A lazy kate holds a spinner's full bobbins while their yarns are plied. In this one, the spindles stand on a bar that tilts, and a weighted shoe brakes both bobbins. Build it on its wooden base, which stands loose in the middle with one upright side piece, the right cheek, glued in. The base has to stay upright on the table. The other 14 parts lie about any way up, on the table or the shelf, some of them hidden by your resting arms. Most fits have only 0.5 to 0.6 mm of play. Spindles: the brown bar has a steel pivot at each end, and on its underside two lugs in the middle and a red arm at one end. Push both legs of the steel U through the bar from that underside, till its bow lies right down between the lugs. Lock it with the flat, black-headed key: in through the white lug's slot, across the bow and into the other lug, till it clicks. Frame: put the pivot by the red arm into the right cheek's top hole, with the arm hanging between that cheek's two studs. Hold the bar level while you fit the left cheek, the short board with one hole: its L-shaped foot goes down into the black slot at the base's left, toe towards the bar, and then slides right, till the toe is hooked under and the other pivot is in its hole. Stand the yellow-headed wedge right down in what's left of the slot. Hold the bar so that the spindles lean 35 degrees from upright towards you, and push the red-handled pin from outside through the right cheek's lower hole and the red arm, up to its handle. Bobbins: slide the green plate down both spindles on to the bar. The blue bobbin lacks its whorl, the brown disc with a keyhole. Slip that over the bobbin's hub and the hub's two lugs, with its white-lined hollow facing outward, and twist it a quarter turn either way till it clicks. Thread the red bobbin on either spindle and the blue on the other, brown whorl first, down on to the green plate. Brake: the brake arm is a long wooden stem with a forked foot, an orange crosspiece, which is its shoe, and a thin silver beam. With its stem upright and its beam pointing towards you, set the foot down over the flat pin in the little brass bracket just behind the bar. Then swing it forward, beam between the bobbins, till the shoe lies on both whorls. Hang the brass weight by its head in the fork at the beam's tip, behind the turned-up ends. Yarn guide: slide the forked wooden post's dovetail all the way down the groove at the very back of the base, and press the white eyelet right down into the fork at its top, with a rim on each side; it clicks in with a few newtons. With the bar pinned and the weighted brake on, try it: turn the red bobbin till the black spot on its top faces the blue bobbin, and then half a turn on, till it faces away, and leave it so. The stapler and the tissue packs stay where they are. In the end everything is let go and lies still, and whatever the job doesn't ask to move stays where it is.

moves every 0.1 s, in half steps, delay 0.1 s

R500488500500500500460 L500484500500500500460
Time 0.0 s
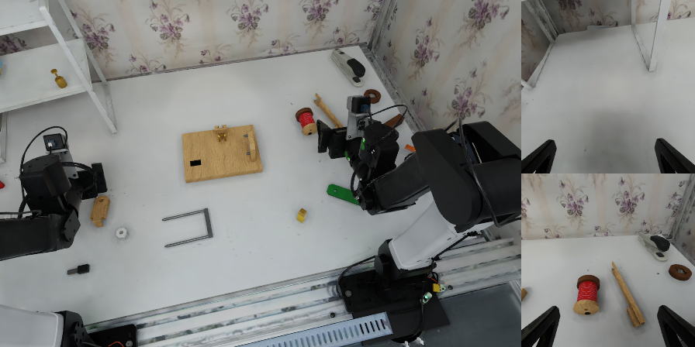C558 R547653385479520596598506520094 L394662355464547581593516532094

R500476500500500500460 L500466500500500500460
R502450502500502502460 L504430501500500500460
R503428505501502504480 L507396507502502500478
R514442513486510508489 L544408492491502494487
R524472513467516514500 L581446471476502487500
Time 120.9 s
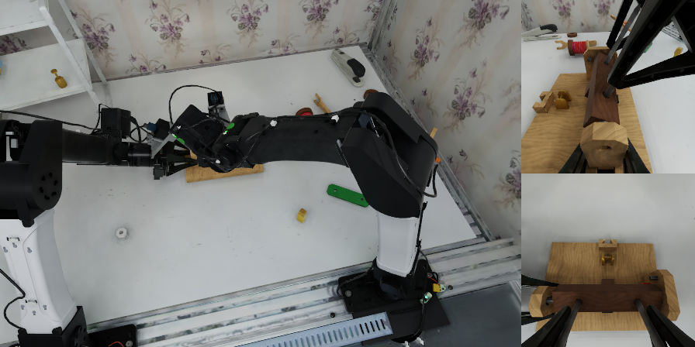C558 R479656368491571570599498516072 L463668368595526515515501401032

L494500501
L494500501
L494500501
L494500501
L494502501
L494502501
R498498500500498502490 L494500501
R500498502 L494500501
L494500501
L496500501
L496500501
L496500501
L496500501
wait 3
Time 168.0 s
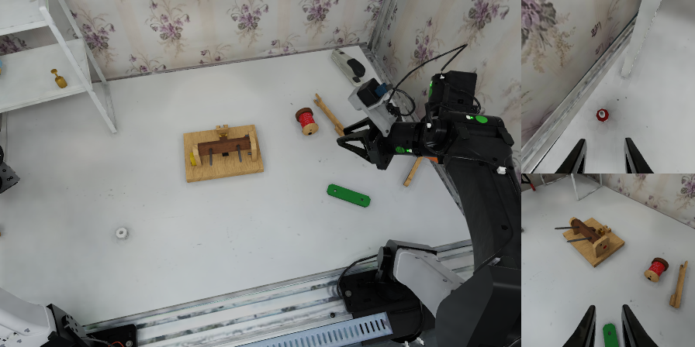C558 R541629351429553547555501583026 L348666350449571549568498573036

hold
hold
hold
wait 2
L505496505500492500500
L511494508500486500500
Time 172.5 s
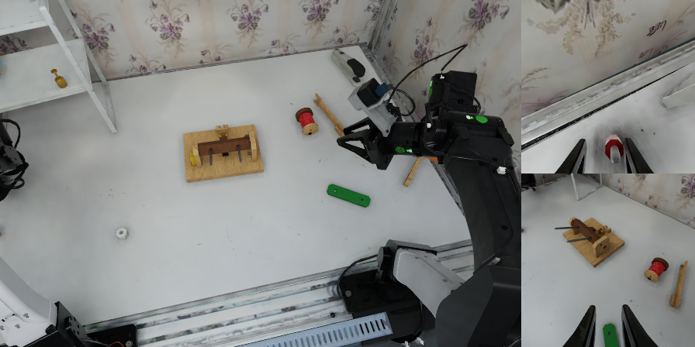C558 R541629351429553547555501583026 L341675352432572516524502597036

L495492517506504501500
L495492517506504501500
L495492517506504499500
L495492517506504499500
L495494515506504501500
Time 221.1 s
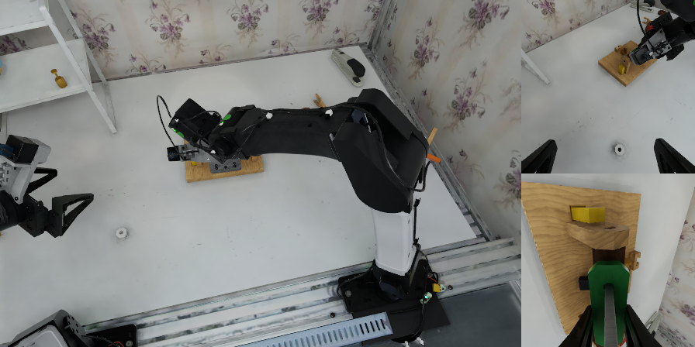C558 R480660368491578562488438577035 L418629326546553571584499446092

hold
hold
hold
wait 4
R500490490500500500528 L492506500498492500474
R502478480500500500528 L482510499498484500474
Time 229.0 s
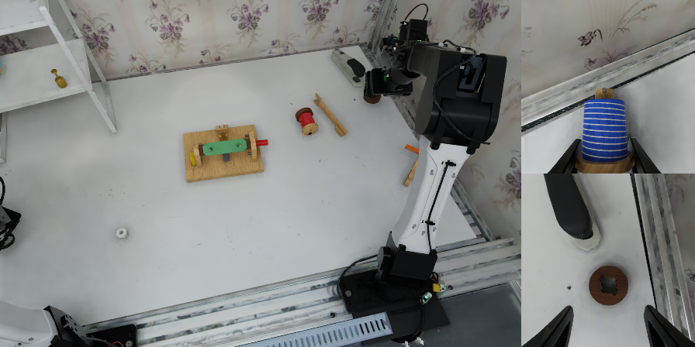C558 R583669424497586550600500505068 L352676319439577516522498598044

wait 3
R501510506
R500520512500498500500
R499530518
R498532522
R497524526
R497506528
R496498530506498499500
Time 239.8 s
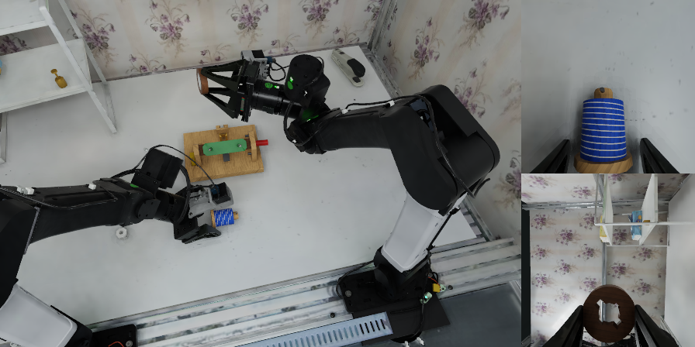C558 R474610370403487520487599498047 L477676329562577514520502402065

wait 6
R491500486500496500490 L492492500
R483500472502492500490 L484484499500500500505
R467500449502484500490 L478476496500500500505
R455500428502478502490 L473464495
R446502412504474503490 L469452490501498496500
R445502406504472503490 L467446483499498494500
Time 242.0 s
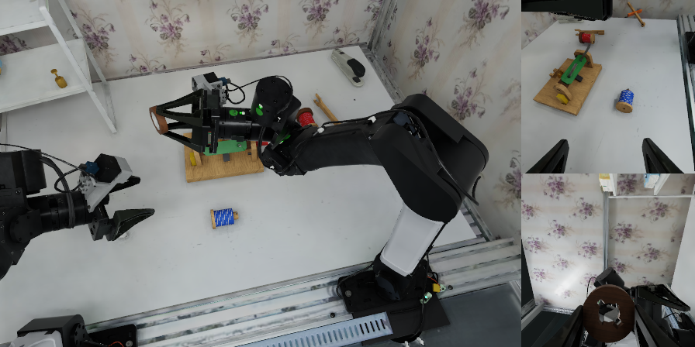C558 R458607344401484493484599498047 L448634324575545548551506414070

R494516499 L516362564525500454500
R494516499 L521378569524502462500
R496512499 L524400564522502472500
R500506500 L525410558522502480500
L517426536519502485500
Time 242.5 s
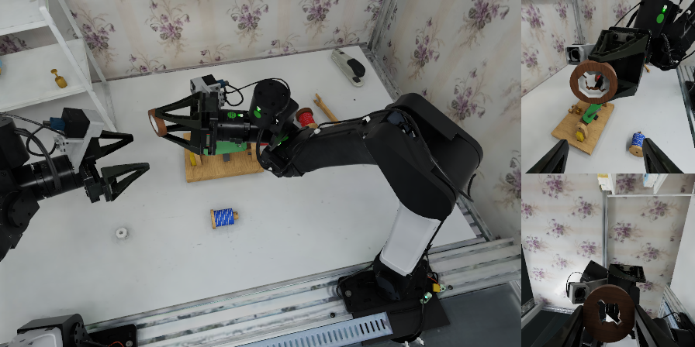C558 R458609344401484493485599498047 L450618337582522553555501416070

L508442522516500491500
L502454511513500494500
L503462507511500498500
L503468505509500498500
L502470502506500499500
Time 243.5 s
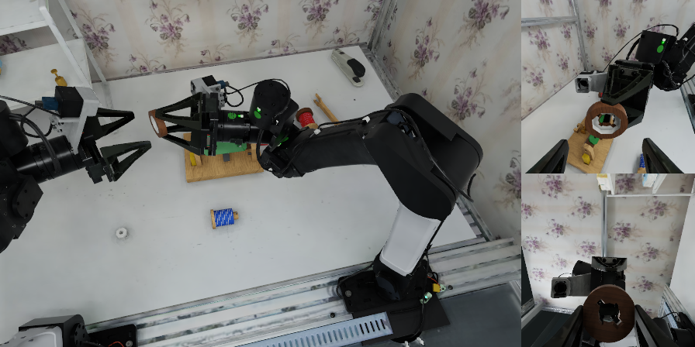C558 R458609344401485493485599498047 L451610341583514554554504416070

hold
L509500506
L518502512502498500500
L524502515
L521504520
L514508523
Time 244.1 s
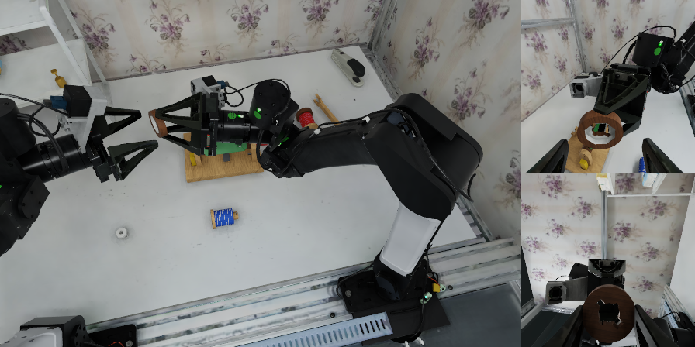C558 R458609344401485493485599498047 L455609341583513553553505416070

L506508520
L505506517
L507504516
L513504517
L513506519
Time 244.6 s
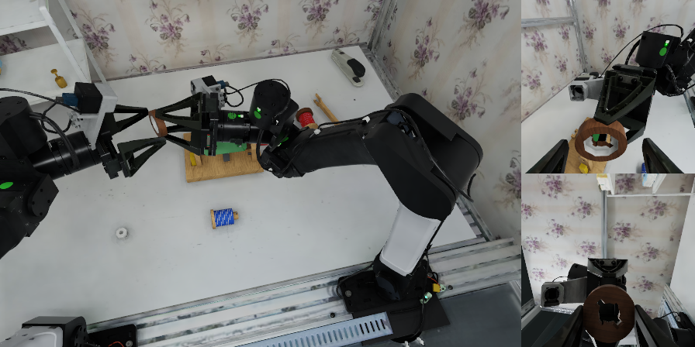C558 R458609344401485493485599498047 L457610343583514554554505416070

L507504516
L502502513
L498500510
L498500508
L498500508
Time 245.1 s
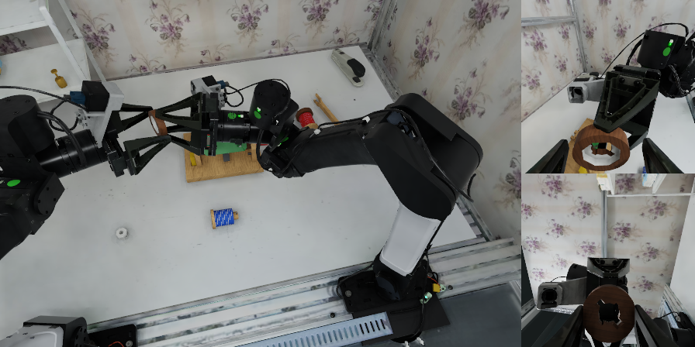C558 R458609344401485493485599498047 L459610344583514555554505416070

L499502506
L499502504
hold
hold
hold
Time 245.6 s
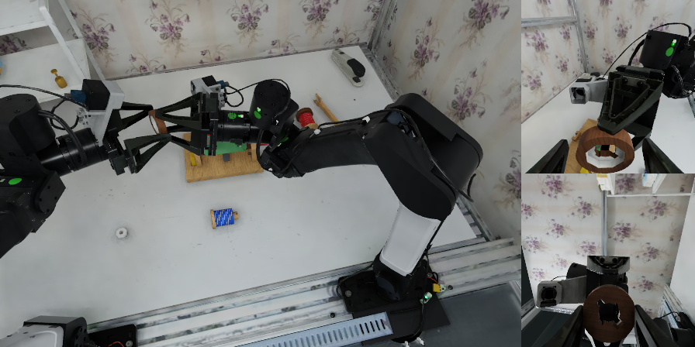C558 R458609344401485493485599498047 L459610345582513555555505417070

L500500500500500500460
L500500500500500500460
L500500500500500500460
L500502500500500500460
L500500500500500500460
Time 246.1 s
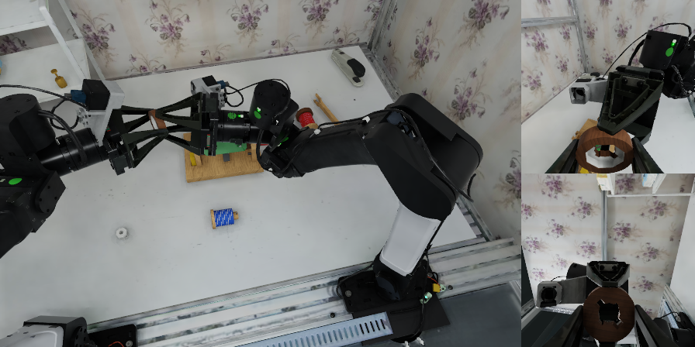C558 R458609344401485493485599498047 L459610345582513555555505417047

L500502500500500500460
hold
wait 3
R500500500500500500514
R500500500500500500511
R500500500500500500510
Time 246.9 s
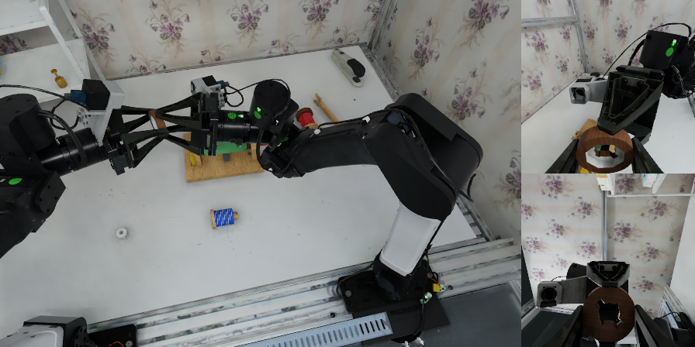C558 R458609344401485493485599498057 L459610345582513555555505417047

hold
hold
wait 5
R518502503 L480502506500494500490
R538506505 L461500513500488500490
R547506501502498498500 L435500522500478500490
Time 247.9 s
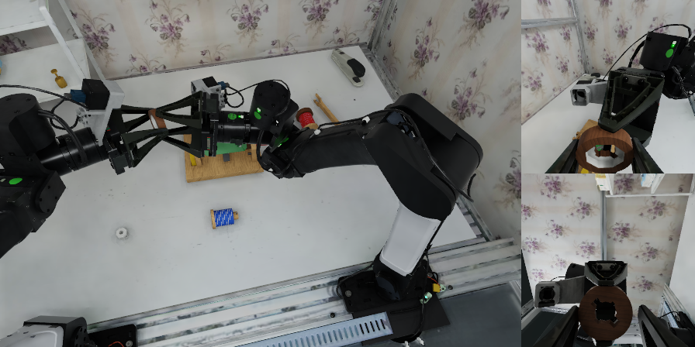C558 R459611344401486493486599497057 L458610346582513556556505417047

R549500497507496497500 L411498530502472500490
R541490488513492498500 L407498527502470500490
R534492482515490495500 L412498524502472500490
R534504480518486489500 L428498517502478500490
R537514479521486486500 L440498515502480500490
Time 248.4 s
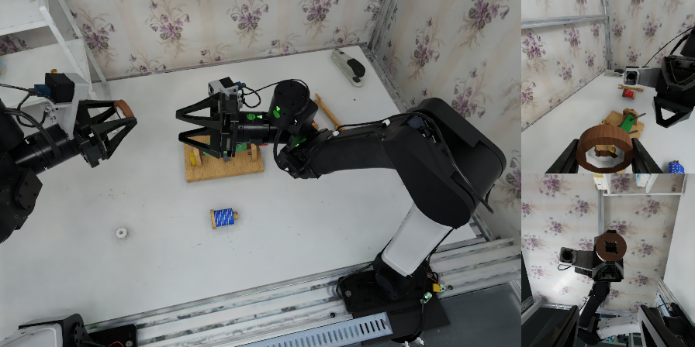C558 R467611343401488491488599499057 L442610351570513570570505429047

R539522477524482480500 L464498507502488500490
R542528473525480478500 L481500504502494500490
R542532472527476475500 L489500502
R543536470530472473500 L492500500
R541536469530470473500 L492500500
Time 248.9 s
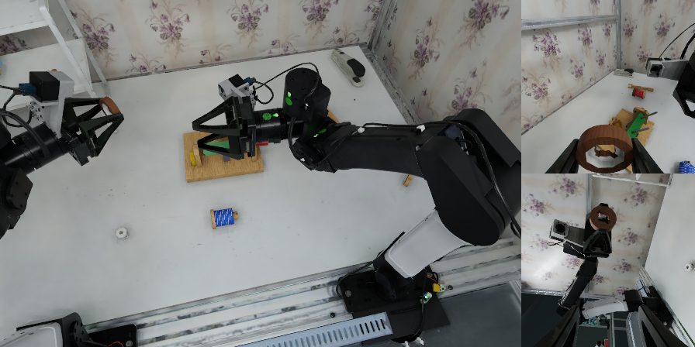C558 R474614340402502481500599511057 L437610353566513574574506433047

R539528469529470475500 L492502500
R539526469529470477500 L494502501
R539526465525472478500 L496502499
R542526463524472480500
R544528460522470480500
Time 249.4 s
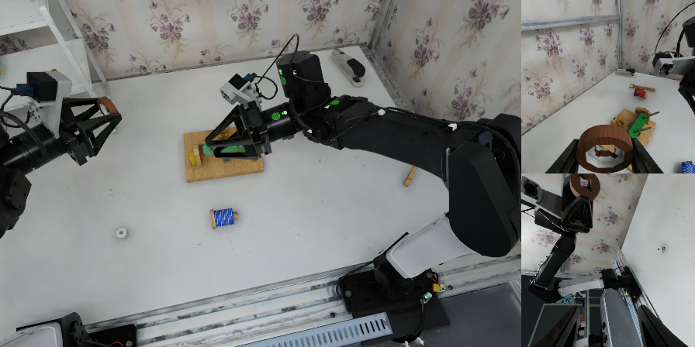C558 R480619336407521469512595529057 L436610353565512575575506434047

R544526460523468478500
R543530459523468476500
R541538457521466474500
R541542457522468472500
R538544461525464468500
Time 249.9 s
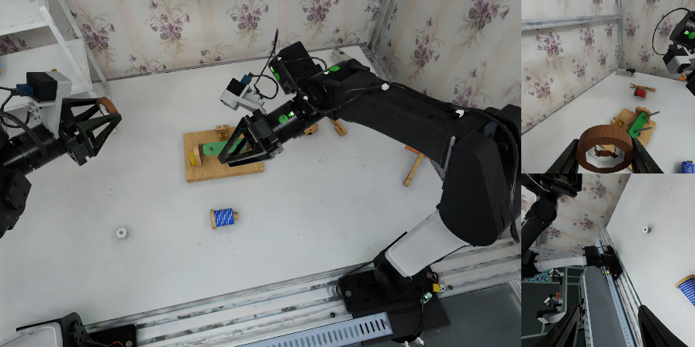C558 R486622331417538459517587547057 L436610353565513575575506434047

R538544463529462465500
R534554462537452458500
R534562462542448451500
R528572469547444446500
R523576478552444443500
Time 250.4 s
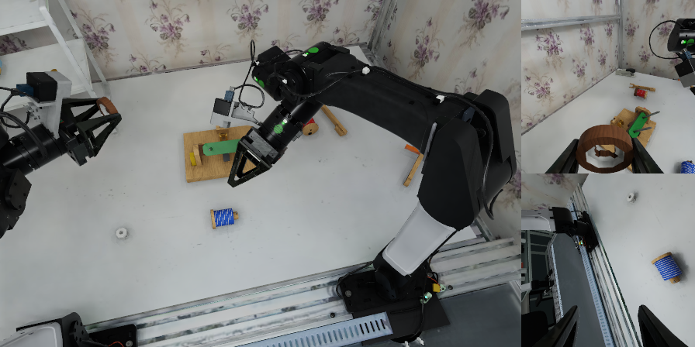C558 R490631325443568454518565574057 L436610353565513575575506434047

R514576491552446443500
R506576499551448445500
R500568508546454450500
R499562514542460453500
R497554518537466458500
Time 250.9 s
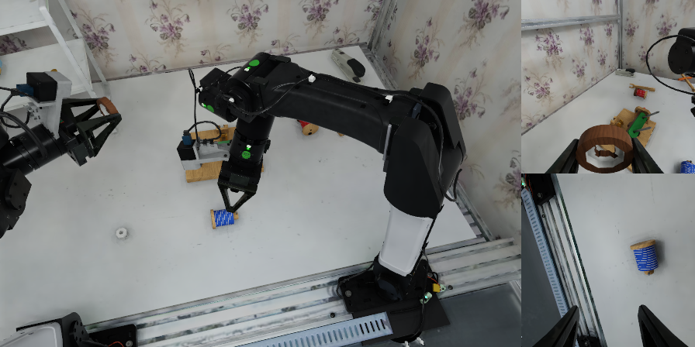C558 R487645323480592468505534594057 L436610353566512574574506433047

R495548517534470462500
R493540515527474467500
R493536513524476470500
R493532513520478471500
R494534511520478471500
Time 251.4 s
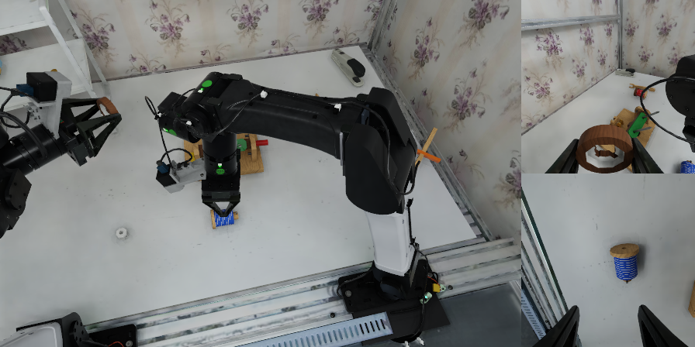C558 R483652326497599484494516599057 L436610353566512574574506433047

R490536510518478471500
R490538508518480471500
R492538509516482472500
R495538507515484474500
R507540505508488479500
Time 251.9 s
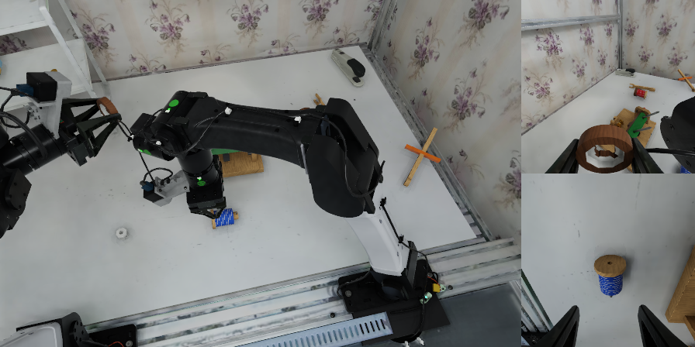C558 R477658329509600497484504599057 L436610353566512574574506434047

R516540503503492482500
R518530501501494486500
R517526497498496487500
R515520497498496487500
R515518495498496487500
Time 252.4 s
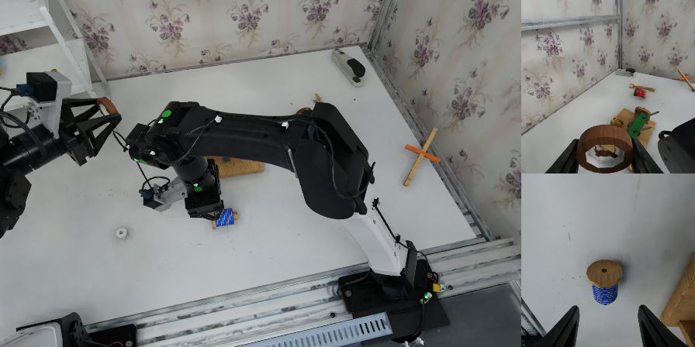C558 R476662330512599501482501598057 L436610353566512574574506434047

R518518493496496487500
R518518493496496487500
R516516493496496489500
R516512493496498491500
R511504494497498493500
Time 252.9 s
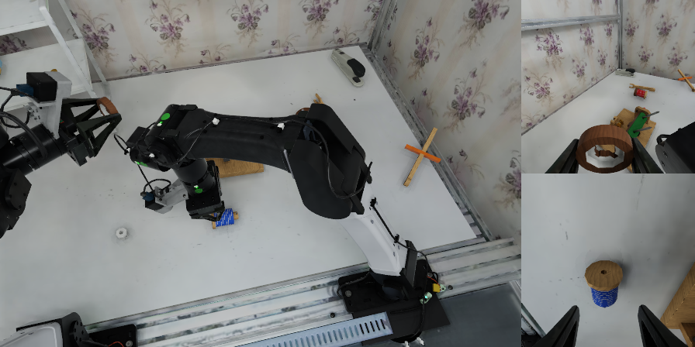C558 R478664329515599500480503598057 L436610353566512574574506434047

R507500495
R503498496
hold
hold
hold
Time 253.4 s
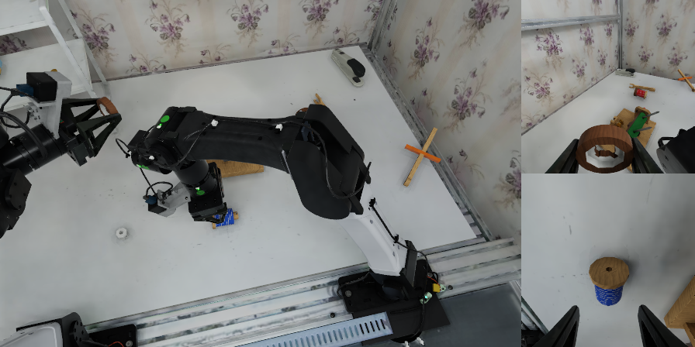C558 R479664329517598500480504598057 L436610353566512574574506434047

hold
R500510502
R504522503500502498500
R506534503
R501538504
R499536506
R493524507
R492520509503502507500
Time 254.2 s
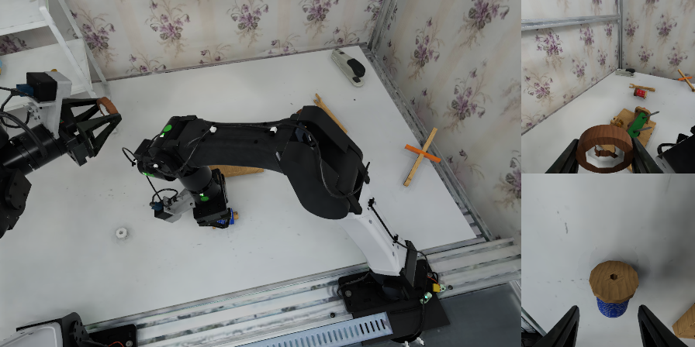C558 R481669328520598499480505598057 L436610353566512574574506434047

R492518509503502507500
R497520507
R495518507
R494518509501502506500
R494514509
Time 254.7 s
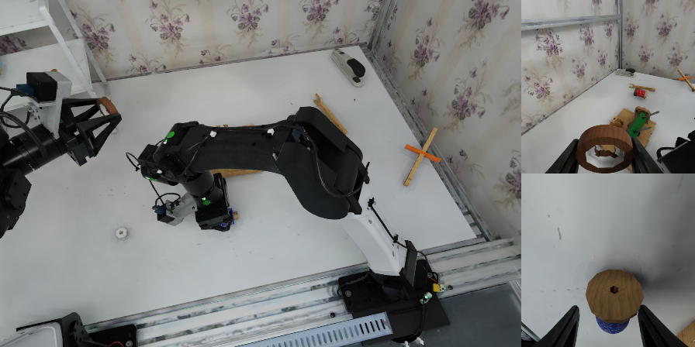C558 R481673328520598499480505598057 L436610353566512574574506434047

R495508507
R493504507
R495502505
R495502505
R495502505
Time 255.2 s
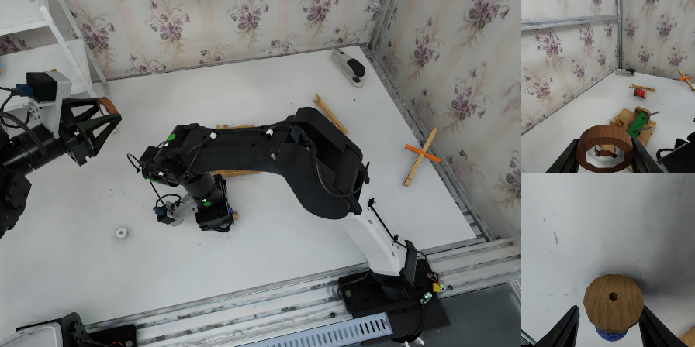C558 R481674328519598499480505598057 L436610353566512574574506434047

R497502506
R497500506
R499500504
R499498504
hold
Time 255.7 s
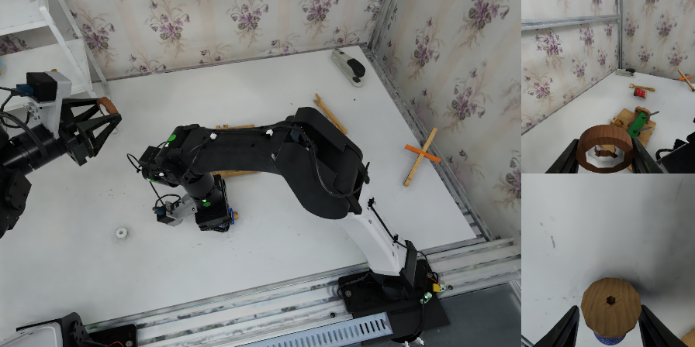C558 R480675328518598500480504598057 L436610353566512574574506434047

hold
hold
hold
hold
R500498500500500500460
R500498500500500500460
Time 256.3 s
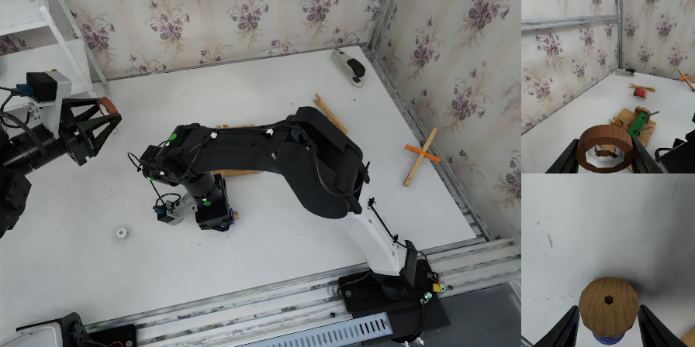C558 R480675329518598500480504598048 L436610353566512574574506434047

R500498500500500500462
R500500500500500500465
R500500500500500500465
R500500500500500500465
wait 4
R500486500
R500470500
R493460503505508505490
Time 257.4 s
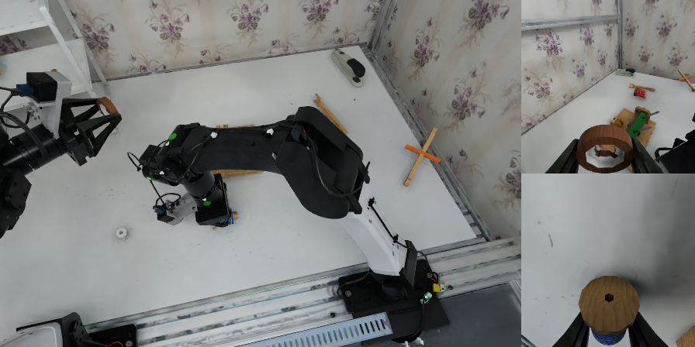C558 R481674329518598500480504598036 L436610353566512574574506434047

R486450508508516510490
R475448515516534521490
R463442523524550533490
R451436531530564547490
R444438538530572555490
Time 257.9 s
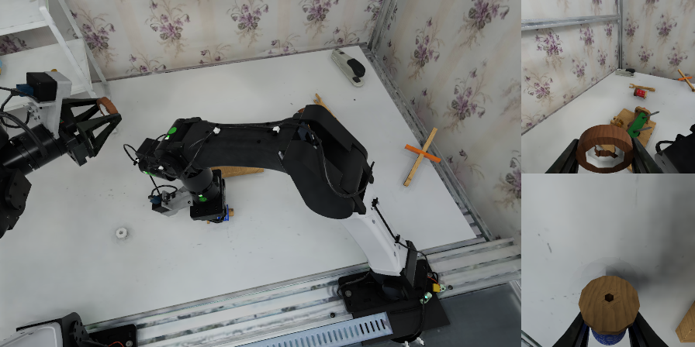C558 R478670330511599503494497600036 L436610353566512574574506434047

R441442540527578560490
R437442543524580564490
R437434543522582567490
R434424546518582573490
R436414545514580576490
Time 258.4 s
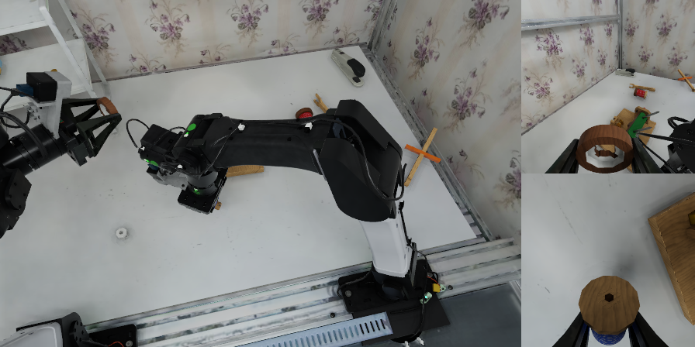C558 R471664335488598517538489592036 L436610353566512574574506434047

R439408543511580580490
R441400543506578583490
R445396542504576584490
R449390541499574587490
R456384540497572591490
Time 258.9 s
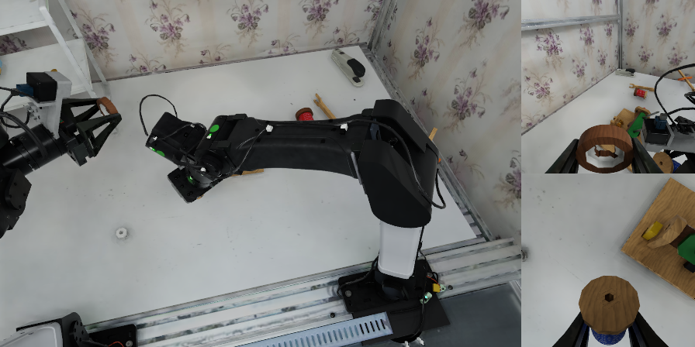C558 R464654340464588532575508565036 L436610353566512574574506434047

R460378537494570595490
R466372536492568596490
R471366535487564599490 L507494497495502495490
R475362532485562601490 L514488492488504488490
R484360528482558602490 L523480486474506475490
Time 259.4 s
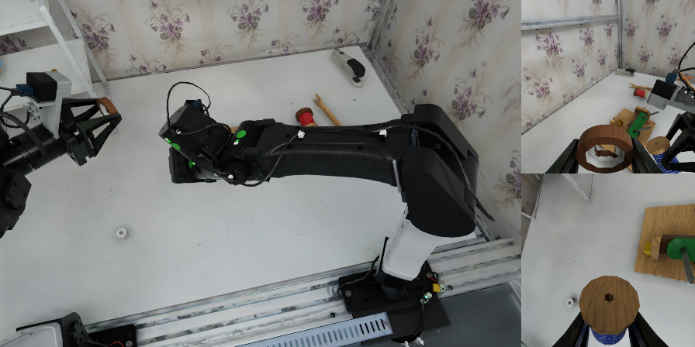C558 R460641344444570545583547531036 L436610353566513574575505434047

R491358527482554604490 L532470482464508466490
R498360522480548602490 L539464477452508454490
R502360519481544600490 L548462471443510446490
R505368515482536592490 L551478467436512439490
R508378514483530586490 L552490465431512436490
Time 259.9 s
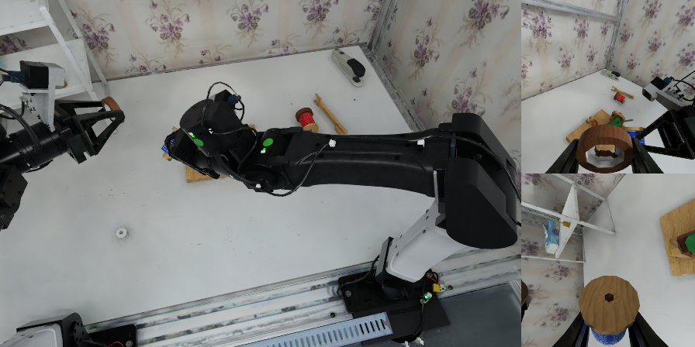C558 R461624347430544556553585498036 L441606348571514568569467435047

R508392510488524573490 L551504469431512436490
R509404508490518563490 L551516469433510438490
R507418507495514548490 L546526472439510445490
R505430505499510536490 L541522477448508451490
R503438505503508529490 L538508491466506463490
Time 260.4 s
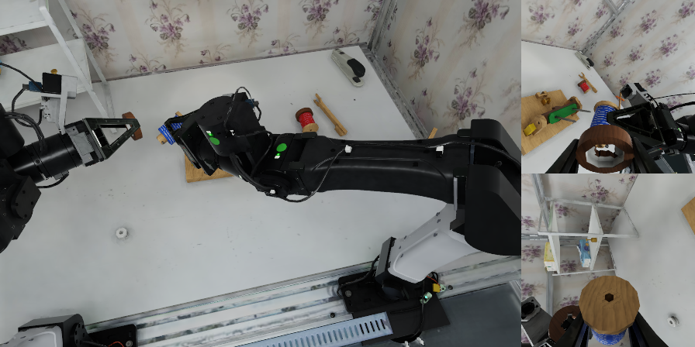C558 R462617347427533560531594487036 L449610343579514560548426454047

R503444505506506524490 L538496501479506473490
R504444503506506524490 L529488506491504484490
R504446503506504522490 L517490509498500491490
R504452503506504520490 L506494509
R502464500506502513490 L504498509
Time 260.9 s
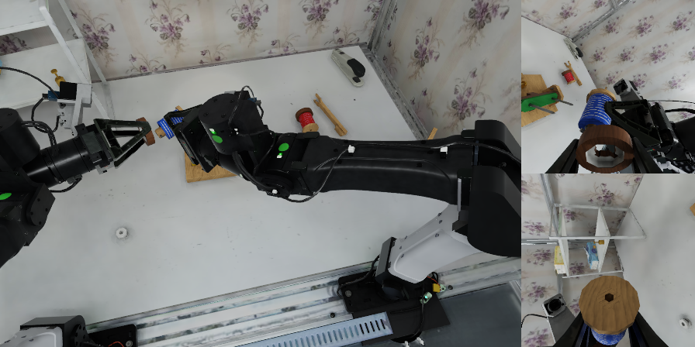C558 R462613348426528562524596486036 L453611342582510556536414463047

R500482500503502507490 L505500507
L505502507
R498504498 L505502505
R498504500 L503502505
R498504500
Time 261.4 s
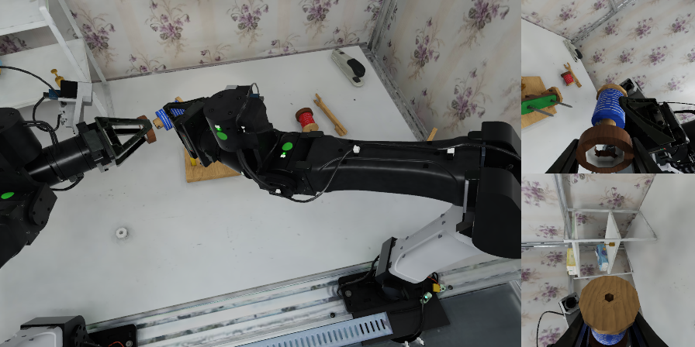C558 R462609349426522564519597488036 L454611343582509557536414463047

R498504500
R498504500
R498504500
R498504500
R498504500
hold
L502498500
R498504498 L502498502500502502490
L503496505
L503492505500504502490
L505488505
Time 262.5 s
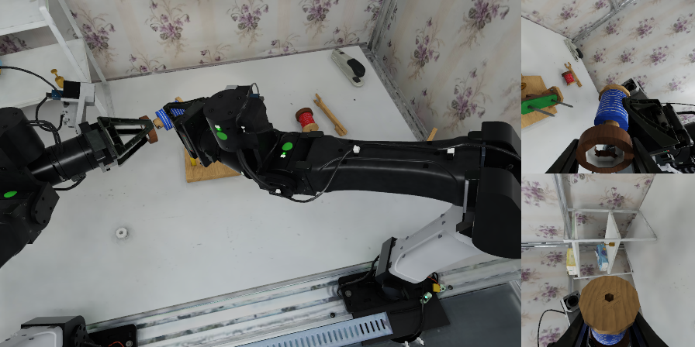C558 R462609349426523564519597488036 L454612343582510556536414464047

L505484505
L507484503
L506486503
L505486505
L505486505
